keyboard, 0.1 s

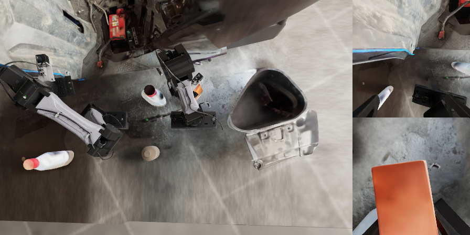R -14 1158 281, 22 96 19, 71 -2 -70, 57. L -504 791 229, -22 89 40, 97 16 18, 92. Camera 1362, -7 99 13, 100 7 0

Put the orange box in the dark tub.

R> a4 r15 e3 l1 x41 L> a10 f6 s15 k3 e1 j2
